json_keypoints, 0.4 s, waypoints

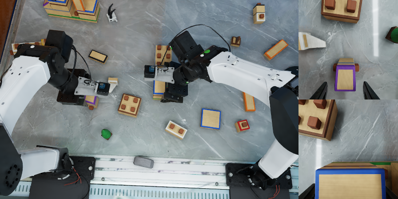R 265 -2 42, -3 47 -88, 100 1 -3, 82. L 215 243 75, -1 -26 -97, -99 12 -2, 53. Camera -30 42 792, 32 0 -95, 4 -100 1
{"right": {"points": [268.6, -59.4, 147.3, 214.4, -2.7, 43.2, 315.9, -2.1, 40.3]}, "left": {"points": [216.7, 274.0, 191.4, 179.3, 247.3, 74.7, 251.5, 238.8, 76.2]}}

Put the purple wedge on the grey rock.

{"right": {"points": [268.5, -59.5, 147.2, 214.2, -2.8, 43.1, 316.1, -2.2, 40.1]}, "left": {"points": [218.2, 269.8, 176.1, 179.3, 242.4, 60.1, 251.4, 233.8, 60.8]}}
